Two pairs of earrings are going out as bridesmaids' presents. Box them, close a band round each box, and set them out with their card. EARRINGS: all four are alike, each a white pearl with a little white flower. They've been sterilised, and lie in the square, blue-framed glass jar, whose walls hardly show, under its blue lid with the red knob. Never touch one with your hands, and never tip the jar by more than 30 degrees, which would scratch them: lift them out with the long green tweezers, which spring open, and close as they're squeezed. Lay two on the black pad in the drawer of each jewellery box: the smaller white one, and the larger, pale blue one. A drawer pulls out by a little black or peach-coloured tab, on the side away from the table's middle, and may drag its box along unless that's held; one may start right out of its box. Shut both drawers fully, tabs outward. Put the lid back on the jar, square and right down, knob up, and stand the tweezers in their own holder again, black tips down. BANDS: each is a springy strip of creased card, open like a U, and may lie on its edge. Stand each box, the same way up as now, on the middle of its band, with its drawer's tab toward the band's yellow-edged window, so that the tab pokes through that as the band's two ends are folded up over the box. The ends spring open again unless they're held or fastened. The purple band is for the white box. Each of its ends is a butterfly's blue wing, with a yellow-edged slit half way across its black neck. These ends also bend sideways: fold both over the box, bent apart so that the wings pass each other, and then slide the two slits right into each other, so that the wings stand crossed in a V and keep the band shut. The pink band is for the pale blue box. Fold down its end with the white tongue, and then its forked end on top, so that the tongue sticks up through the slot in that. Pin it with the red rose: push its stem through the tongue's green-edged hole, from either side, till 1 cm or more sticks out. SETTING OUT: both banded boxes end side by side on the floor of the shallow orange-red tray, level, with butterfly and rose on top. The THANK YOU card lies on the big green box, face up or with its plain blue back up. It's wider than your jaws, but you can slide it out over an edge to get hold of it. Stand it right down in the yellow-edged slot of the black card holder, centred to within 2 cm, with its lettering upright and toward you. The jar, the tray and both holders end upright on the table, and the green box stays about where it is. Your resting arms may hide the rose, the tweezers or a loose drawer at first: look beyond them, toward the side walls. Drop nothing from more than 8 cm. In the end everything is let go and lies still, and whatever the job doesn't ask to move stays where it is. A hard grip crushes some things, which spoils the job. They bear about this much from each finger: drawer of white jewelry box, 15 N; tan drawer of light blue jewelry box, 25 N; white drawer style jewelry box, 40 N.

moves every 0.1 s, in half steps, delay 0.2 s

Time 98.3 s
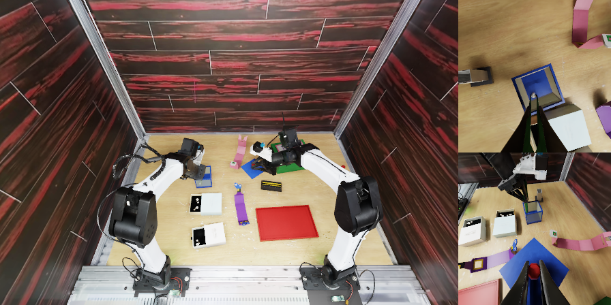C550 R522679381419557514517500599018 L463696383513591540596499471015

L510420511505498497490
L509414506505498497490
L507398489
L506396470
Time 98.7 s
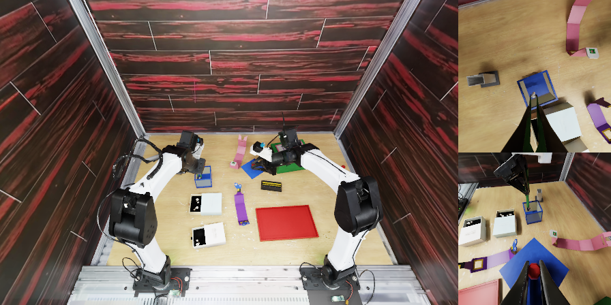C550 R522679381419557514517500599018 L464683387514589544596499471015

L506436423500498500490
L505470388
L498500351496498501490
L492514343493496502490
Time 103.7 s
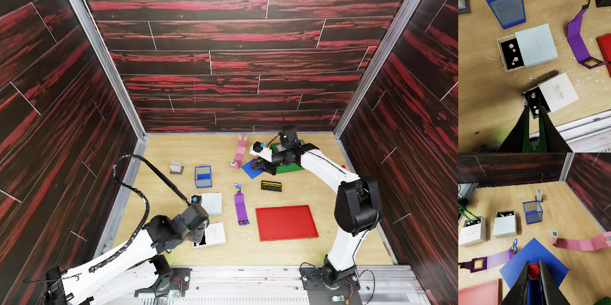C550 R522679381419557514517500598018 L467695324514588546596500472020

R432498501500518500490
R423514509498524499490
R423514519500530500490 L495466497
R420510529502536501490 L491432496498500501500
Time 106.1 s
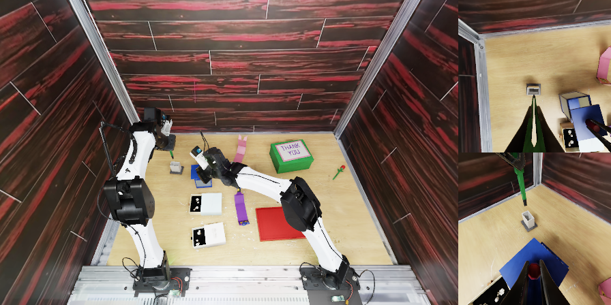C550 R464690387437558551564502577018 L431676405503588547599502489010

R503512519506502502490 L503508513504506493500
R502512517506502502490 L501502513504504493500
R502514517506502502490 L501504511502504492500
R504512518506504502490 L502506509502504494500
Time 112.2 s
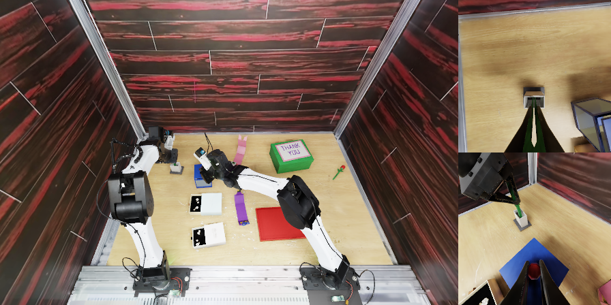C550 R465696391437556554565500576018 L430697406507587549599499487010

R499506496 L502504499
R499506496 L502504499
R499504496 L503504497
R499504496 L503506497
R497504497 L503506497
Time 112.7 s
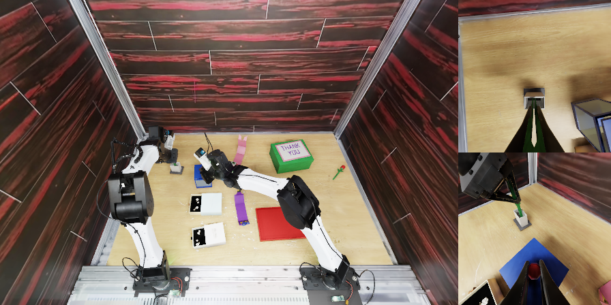C550 R465696390437556554565500576018 L430697407507587550599499487010

R499504498 L503506497
L501506496
R499504498 L501506496
L501506496
L503506497
L501506496
L501504496
L501504496
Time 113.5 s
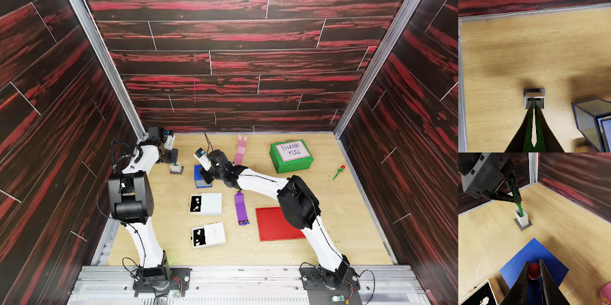C550 R465696390437556553565500576018 L430697407507587549599499487010

L502502499
R500498500499500498490 L502502499500500500506
R498494501 L500500500502500501506
R498494501 L499500502500500500512
R497494503 L499500502500500500508
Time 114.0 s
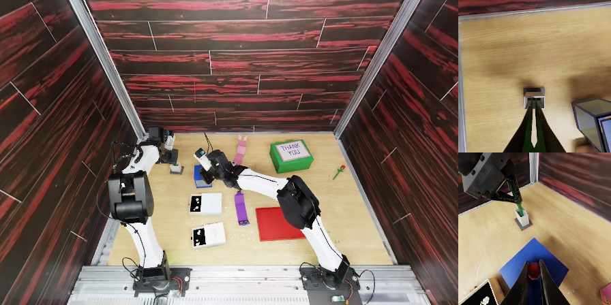C550 R465697390437557553564501576018 L430697407507587549599499487016

R497496505 L501498502500500500517
R497502505501500502490 L499496502502500501514
R495504503 L499494502502500501521
R496502501 L499494502502500501514
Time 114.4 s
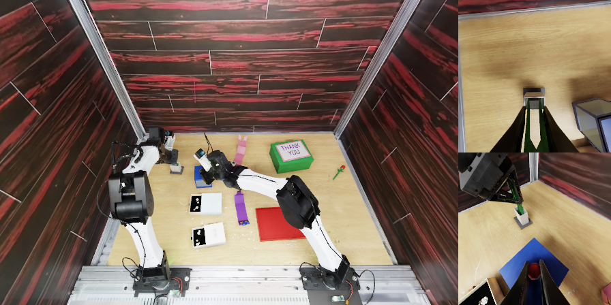C550 R465698390437557553565501576018 L430698407507587549599499487036

L500496500500500500507
L500496500
R500502500 L500496500
R501504498501500498490 L500496500
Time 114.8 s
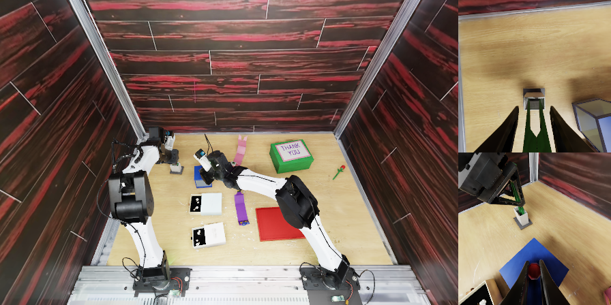C550 R465698391437556553564501576018 L430698407507587549599499486050

R501504498 L500496500
R501504498 L500496500
R501504498 L500496500
R501504498 L500496500
R501504498 L500496500
R501504498 L500496500
R501504498 L500496500
R501504498 L500496500
R501504498 L500496500
R501504498 L500496500
R501504498 L499496502
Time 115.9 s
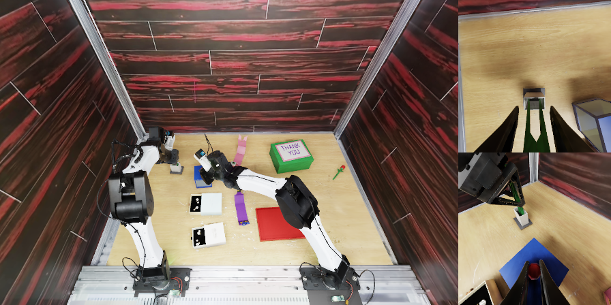C550 R465698391436556553564501576018 L430698407507587549599499486050

hold
R500504500
hold
hold
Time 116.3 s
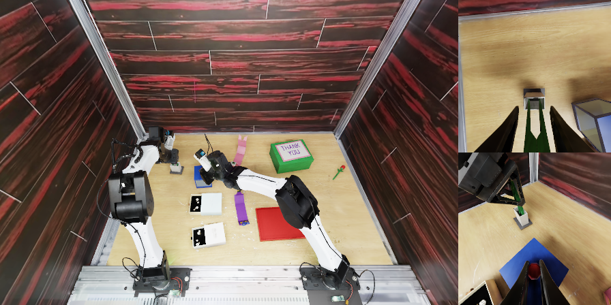C550 R465698391436556553564501576018 L430697407507587549599499486050

hold
R500504500498500499514 L500476477
R500504500498500499506 L499452456
R500502500498500499517 L498424452
R501498498498500499511 L496398453508498500500
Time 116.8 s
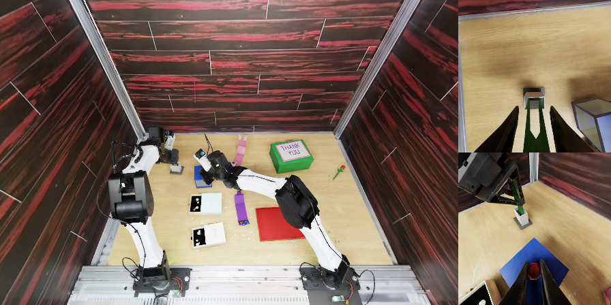C550 R465699391437557553564500577027 L430697406508587548599499486050

R501494498500500500512 L497390450508504500500
R501494498500500500505 L498392444506508502500
R505464495503500505500 L509434434502524501500
R511432490504500507500 L520476425498538501500
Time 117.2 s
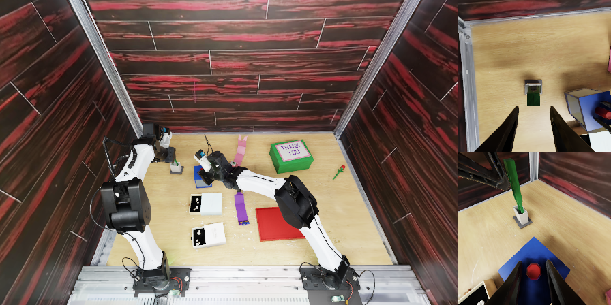C550 R465699391437557553564501577041 L429683400508586550599499485050

R524422479504500507500 L526510432499548502494
R533410469504500507500 L530528442501554502494
R541400463504502507500 L532532440499556502493
R541394461505502512500 L534530434500558500500
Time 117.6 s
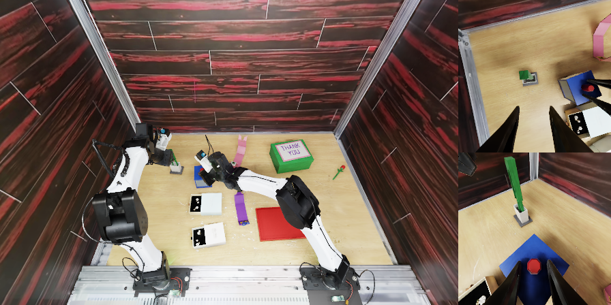C550 R468698387437558552564501577041 L432684389518587545593499464044

R544404451500506516500 L536522435502560499495
R546418444494508521500 L536522433502560499500
R533438447487512528490 L538522435504560499495
R518450453483516535490 L538524435504560499500
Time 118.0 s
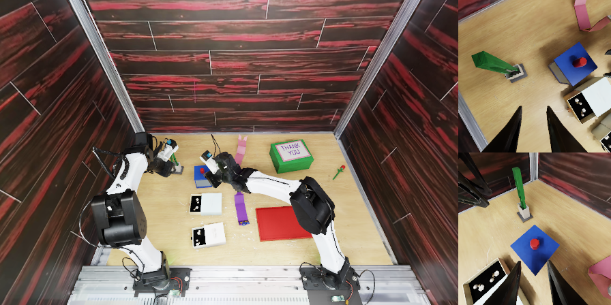C550 R476692381438559552566503575041 L435689382529588538582498443038

R505458456481518541488 L536524435505560497500
R501464451479518542493 L534522434505560497500
R497458450478518544490 L534532432499560496494
R494450451480518546493 L537542429495560495494
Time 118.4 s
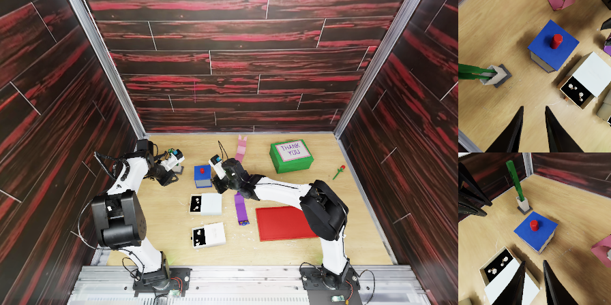C550 R481697372437560550572520566024 L439695374539588528560499420034

R493446455479520548490 L538544427495558495494
R494448453479520548493 L538548425493558494500
R493452455479520548492 L539546423493560494495
R495456455480520546495 L538542425493560494500
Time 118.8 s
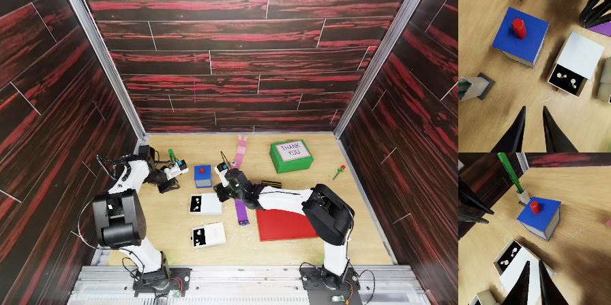C550 R482700364434558549574539554011 L442700367545588517536500407026

R494460461482518545500 L539546423493558494500
R493464465483518543500 L541550422491558494500
R491488479487514534494 L534560443496542493500
R490512489492510523494 L523568467500528494500
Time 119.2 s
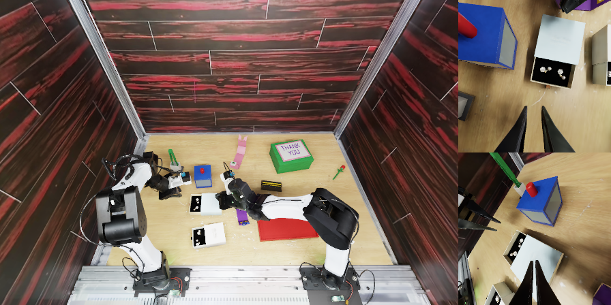C550 R484705357431555547572555542003 L446707359547588505510500401024

R490502499499506518500 L517550482500516494500
R489498501501504513500 L515528489502510494500
R492484500502502509500 L515508489501506496500
R489472501503502511500 L517504484497504495500
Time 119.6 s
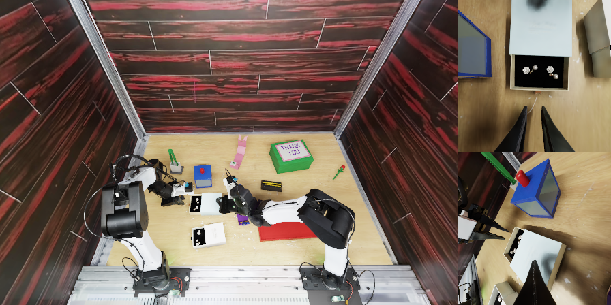C550 R484709356430554547571559537000 L446714358548588501502500400024

R489472501504502509500 L516504477495504495500
R489474501504502509500 L516504477493502494500
R492476500504502507500 L517504475493502494500
R492476500504500507500 L517502475493502494500
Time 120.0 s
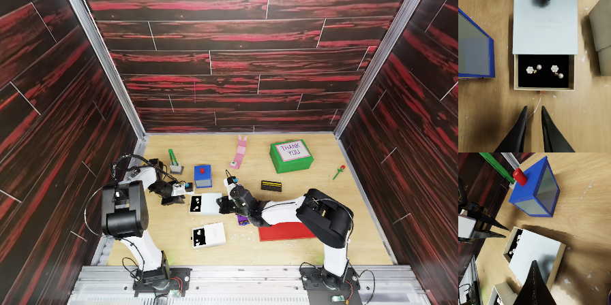C550 R483709356430553547571560537000 L446714359548588503501503400024

R492478500504500507500 L517502475493502494500
R492478500504500507500 L517502475493502494500
R492478500502500507500 L517502475491502494500
R494480498503500505500 L517502475491502494500
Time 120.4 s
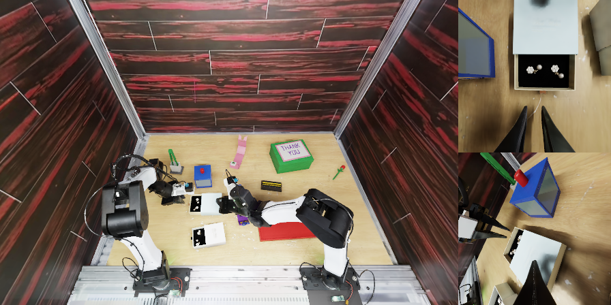C550 R483708357429552548570561537000 L446714359548588503501503400024

R494480498 L517502474491502494500
R494480498 L517502475491502494500
R494480498503500505500 L517502475491502494500
R494480498 L517502475491502494500
R494480498 L517502475491502494500
R494480498 L515502475491502494500
R494480498 L515504475493502496500
R494480498 L510502478493502496500
R494482498 L508500484
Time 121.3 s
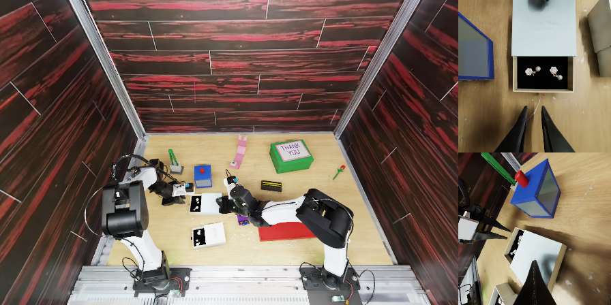C550 R483708357429552548570561537000 L447714358549587502501502400024

R494482498 L505498487
R496482501 L505498487
R497482503 L505498487
R497482503 L505498487
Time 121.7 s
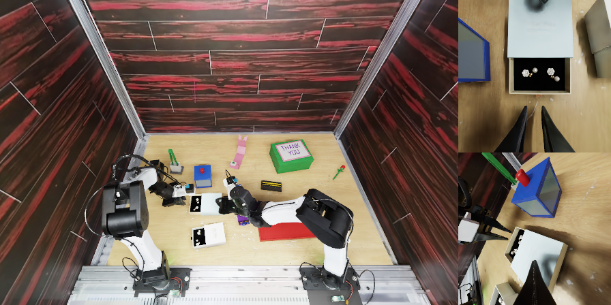C550 R483708356429552547570561538000 L448715358549587501500501400024

R497482503 L505498489
R497482503503502505500 L505498489
R497482503 L504500491
R498484501 L504500493
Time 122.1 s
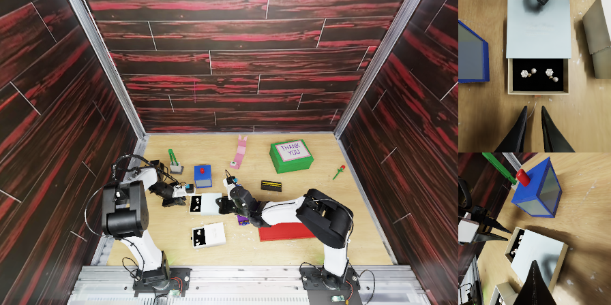C550 R483708356429552548570561538000 L448714357550587500500500400024

R498484501 L503500495
R498486501 L502498494
R498486501 L502498494
R498486501 L503500495
R498486501 L503500495
R498486501 L503498497
R498486499 L501498496
R498486499 L501498496
R498486501 L501500496
R498486501 L501498496
R498486501 L503500497
R498490499 L501492496502496501500
R498494499 L502486499502494501500
R499502498 L505504495500496500500
R499512496 L509520496498496499500
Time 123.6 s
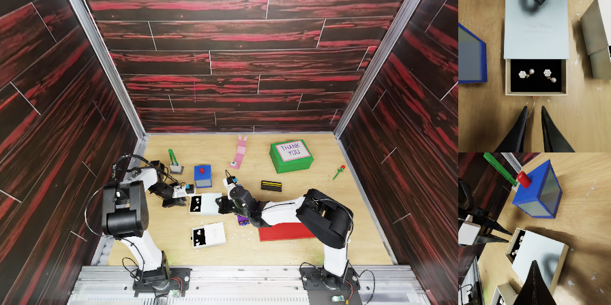C550 R482707356429550548569562538000 L448715356550587499501499400024

R501520496 L523516498502498501500
R503524497 L533506507506496502500
R525568484489500485500 L541498511506496500500
R547612469478500467500 L540492513508494500500
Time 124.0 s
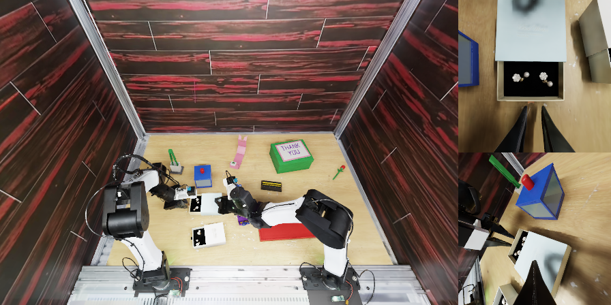C550 R482706356427548549568562539000 L452717354550587497500497400024

R563642458470500457500 L540490514508494500500
R570652454467500452500 L542488513506494500500
R570648454467500452500 L542490515506494500500
R572650453466500450500 L538490514506492500500
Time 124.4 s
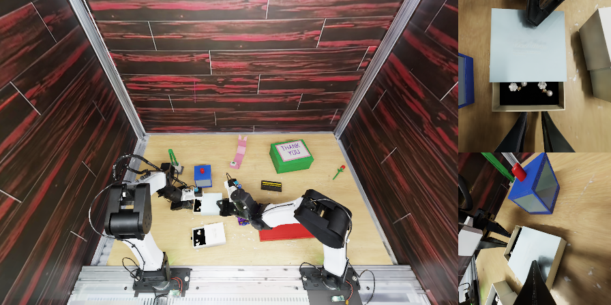C550 R484710355429552548570561537000 L458717354549587498499498400024

R573652451466500450500 L532490512507492498500
R575656449464500447500 L526488513507492498500
R580660447464500447500 L521488514507494498500
R583662445463500445500 L521488514509494498500
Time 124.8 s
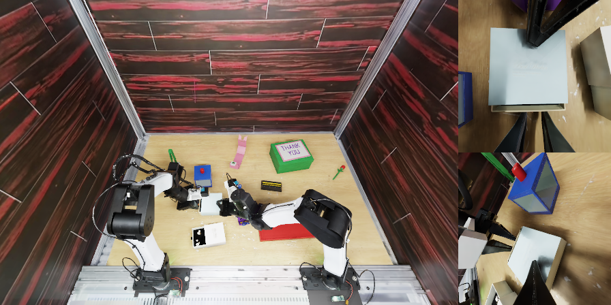C550 R484710355429552548570561537000 L464718354549587497500497400024

R585668444461500444500 L515494512504496499500
R587670442461500442500 L510502511502496501500
R590674439459500442500 L510494511504498499500
R593678437458500439500 L511488513509498498500
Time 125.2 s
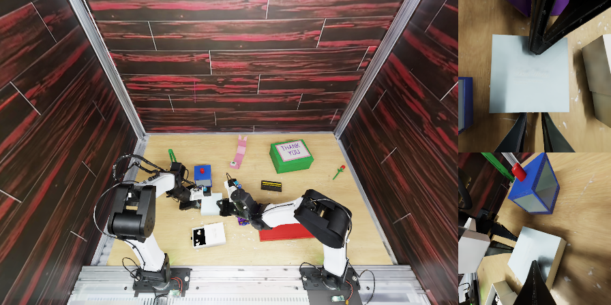C550 R484710355429552548570561537000 L465718354549587498501497400024

R553604464475500462500 L496480514509498498500
R515532491491500487500 L479472515509500498500
R494486507501500502500 L471468515509500498500
R475444518512500518500 L465466514508500500500
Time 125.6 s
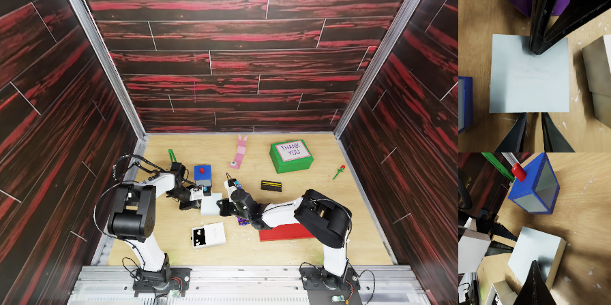C550 R484710355429552548570561537000 L465718354549587498501497400024

R479444515509500513500 L474470514508500500500
R484442512504500507500 L486476513508500500500
R492442506 L497492510506502500500
R497442503 L504506509506504500500
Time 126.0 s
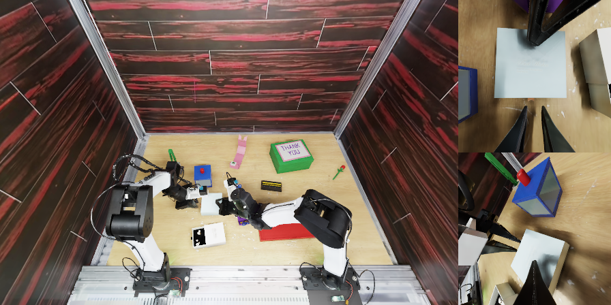C550 R482707356428549549568562539000 L461716354549587498501497400024

R499460502 L504504509506502500500
R499478502 L502504509
R502512499497500495500 L500504508
R505534497496500493500 L500504506
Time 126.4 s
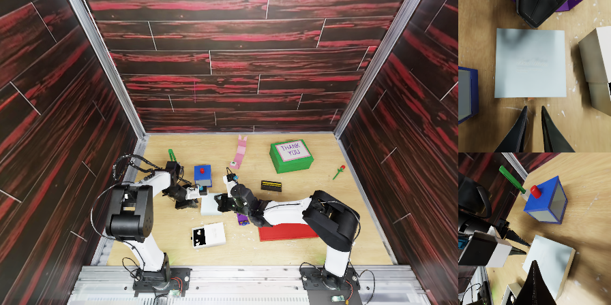C550 R482701356427547549567563539000 L461716355549587498500498400024

R504530499495500495500 L500504506
R504530499497500495500 L500504506
R504530499497500495500 L498504506
R504528499497500495500 L499504504
R505530497495500495500 L499504504
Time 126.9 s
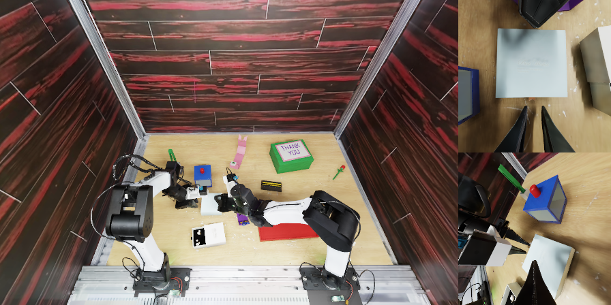C550 R482701356427547549567563539000 L461716355550587499500499400024

R505530497495500495500 L499502504
R505528497495500495500 L499502504
R505530497495500495500 L499502504
R505530497495500495500 L499502504
R505530497495500495500 L499502504
R505530497495500495500 L499502504
R505530497495500495500
R505526497497500495500
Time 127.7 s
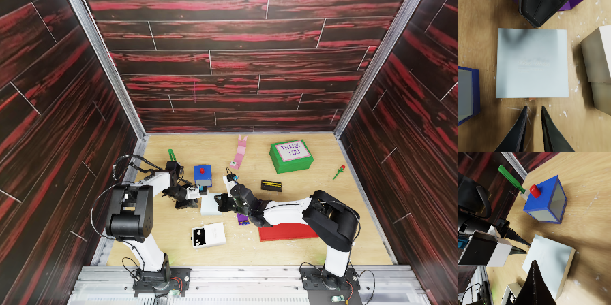C550 R482701356427547549567563539000 L461716355550587499500499400024

R504514499
hold
hold
hold
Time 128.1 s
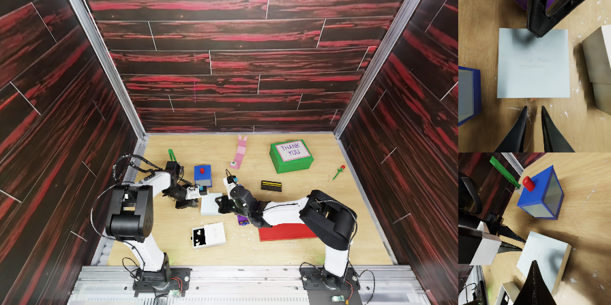C550 R483705356428550548569562538000 L461716356550587500500500400024

R498452499501502502500 L494466498
R495406497503502505500 L488430499
R495376470501508502500 L487400480
R492348444501516504500 L485378463500498500500
R505392408498524501500 L484406411490492499500
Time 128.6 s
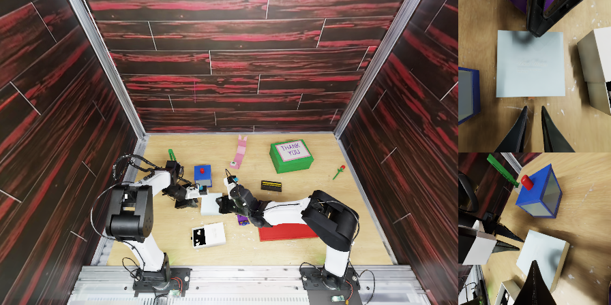C550 R483700354429551549570562536000 L461711355549587498499499400024

R527456389492534492500 L483442374478486498500
R542506410491536487500 L483478351471484499500
R552526435491536485500 L484492349469484498500
R551524455497538495500 L486506364478488498500
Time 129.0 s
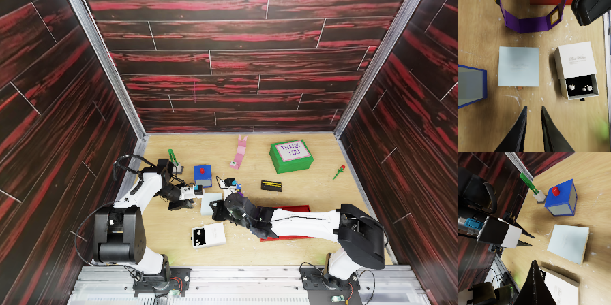C550 R480685335431550553570564532000 L459701340550586497503495400024

R544512458502536507500 L485520374482492499500
R538542458507532506500 L488540410490494499500
R532570463507528504500 L489550446498496499500
R521572489507524506500 L493556478502498501500
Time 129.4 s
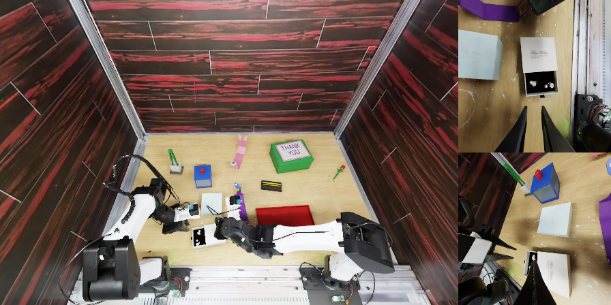C550 R486695324441553561577561521000 L457706319551585490508483402024

R514570504505518503500 L494558498504498501500
R507530512504514507500 L495538511506500502500
R499496510506510510500 L496518515508498502500
R496482507504506509500 L496502515510498503500
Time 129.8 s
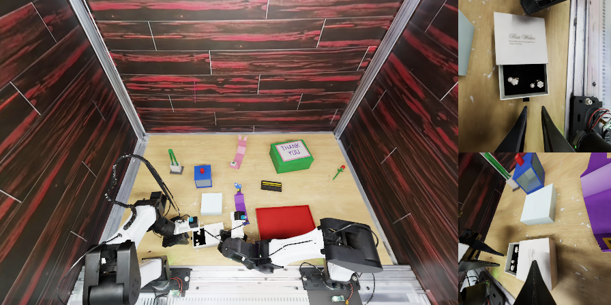C550 R489708323447554565579559517000 L457714315552585487508480402024

R498486506503504505500 L496498509506498502500
R503492503 L497498505
R503494503 L497496503
R505494503 L496496501
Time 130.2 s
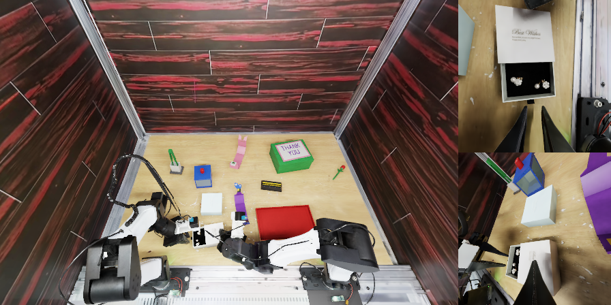C550 R488706323445551566577562516000 L456715317552585490508483402024

R505494503 L496496501
R505494503 L496496501
R505494503 L496496501
R505494503 L496496501
R505494503 L496496501
R503496503 L498496499
R504496501
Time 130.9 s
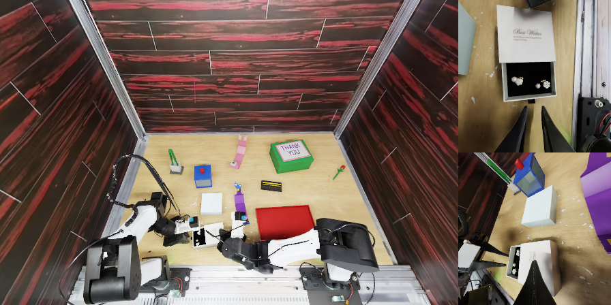C550 R488706324446551567577562516000 L456715317552585490509483402024

R502496501
R502496501
hold
hold
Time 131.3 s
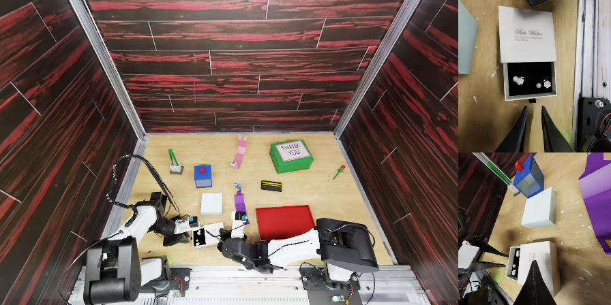C550 R488706324446550567577562516000 L456715317552585491509484402024

hold
hold
hold
R500496500
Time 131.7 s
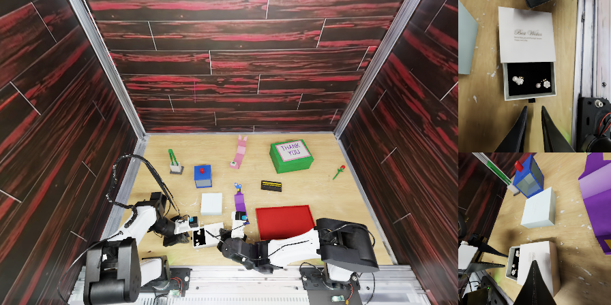C550 R488706324446551567577561516000 L456714317552585491509484402024

R500494500
R498494499
R498496499
R498496499
R498496499
R496502499501500502500
R494508498
R494518498 L501512502502504501500
R493526496 L505526503502508501500
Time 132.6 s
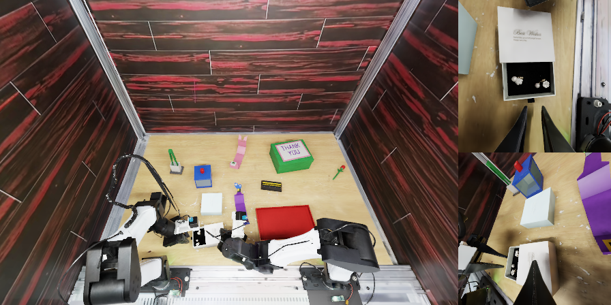C550 R488706324447551568578561515000 L456714317552585491509484402024

R495534497 L517528505499506502500
R497536497 L530528506498502501500
R516558488493496486500 L537516510
R533584478489492470500 L540510514502494501500
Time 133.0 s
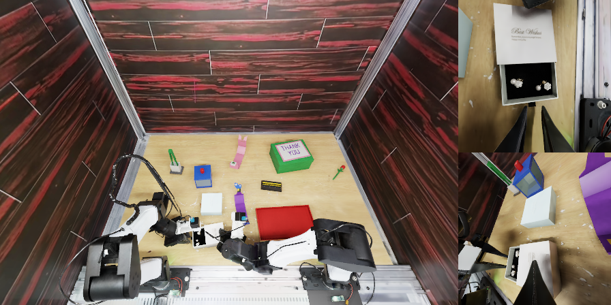C550 R488708324446550568577562516000 L458717317551585488506483402024

R546602473485490461500 L544508514502494499500
R551612470483488456500 L546506514502492499500
R554612469483488454500 L544506514501492498500
R555612471483488454500 L542508513499492498500
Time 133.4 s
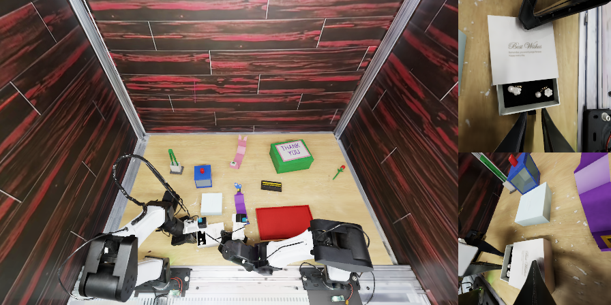C550 R489710323448552568579560515000 L465717318549586488505483402024

R558614470483488454500 L536508513499492498500
R560616468484488452500 L530506512501494498500
R562620469482488450500 L523508516502494501500
R564622467482488450500 L518508517505496503500
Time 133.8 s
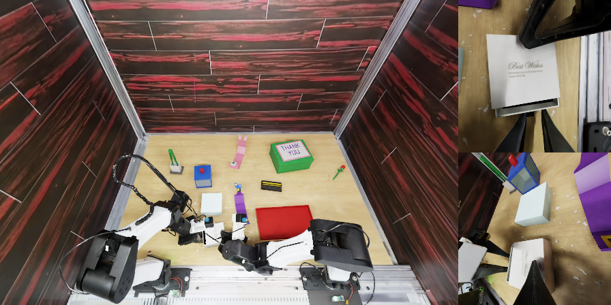C550 R489710323448552568579560515000 L470718318549586487507482402024

R567626466481488447500 L512508516505496503500
R569628466481488447500 L508508517506496502500
R571630465479486445500 L506506516
R574634463480486443500 L507506514
